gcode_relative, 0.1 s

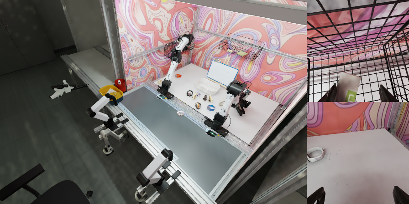R 411 -331 94, 93 -20 -31, -22 -98 -2, 87. L 426 526 286, 13 68 -72, 98 -17 1, 54. Camera -926 -566 1037, 49 56 -67, 75 -66 0

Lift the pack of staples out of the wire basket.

T2 G91 G1 X-0.5 Y0.1 Z-1.8 A-0.2 B0.1 C0.1 S54.9
